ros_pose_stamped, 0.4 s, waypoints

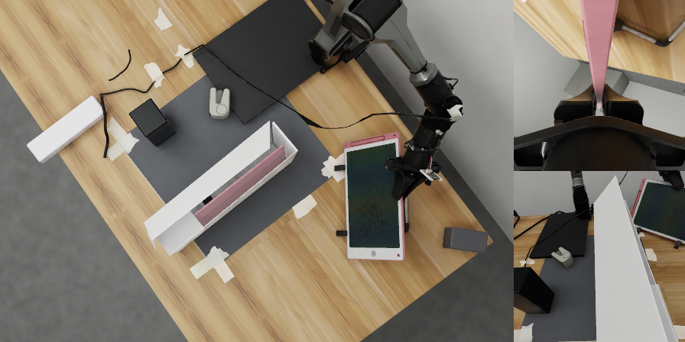R 102 378 169, 71 45 -54, -70 50 -51, 6. Camera 413 272 1483, -7 -9 -99, -81 59 0
pose: {position: {x: 0.1017, y: 0.3776, z: 0.1691}, orientation: {x: -0.502, y: 0.719, z: -0.019, w: 0.480}}
gripper: {position: 0.0060}

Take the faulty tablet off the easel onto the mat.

pose: {position: {x: 0.1081, y: 0.3716, z: 0.1941}, orientation: {x: -0.496, y: 0.726, z: -0.009, w: 0.475}}
gripper: {position: 0.0000}
